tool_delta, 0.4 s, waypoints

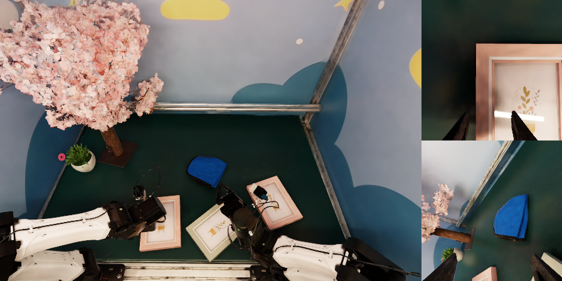R 62 735 372, -29 22 93, 53 85 -4, 85. L -235 822 309, -5 89 45, 99 0 11, 49. Camera 868, 0 77 64, 100 0 0

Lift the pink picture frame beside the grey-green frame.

R501499500501500501499 L490493513501500500499
